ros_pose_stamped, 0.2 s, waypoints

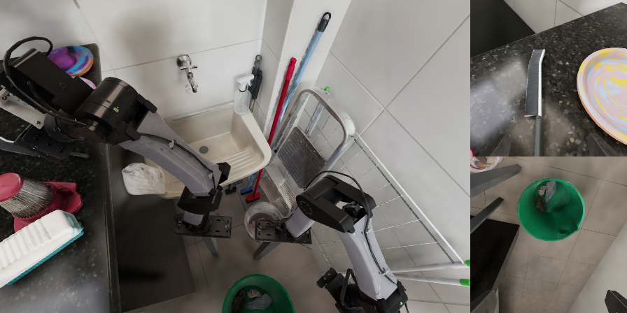R -202 -279 267, -8 11 -99, -79 -61 -1, 92. L 54 425 703, 16 84 -52, 99 -16 4, 66. Camera -182 39 1055, 51 1 -86, 6 -100 2
right_pose: {position: {x: -0.2020, y: -0.2792, z: 0.2666}, orientation: {x: -0.896, y: 0.439, z: 0.059, w: 0.033}}
right_gripper: {position: 0.0916}
left_pose: {position: {x: 0.0539, y: 0.4248, z: 0.7027}, orientation: {x: -0.657, y: -0.572, z: -0.387, w: 0.304}}
left_gripper: {position: 0.0659}

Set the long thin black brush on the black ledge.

right_gripper: {position: 0.0920}
left_pose: {position: {x: 0.0547, y: 0.4246, z: 0.7026}, orientation: {x: -0.657, y: -0.570, z: -0.389, w: 0.302}}
left_gripper: {position: 0.0666}
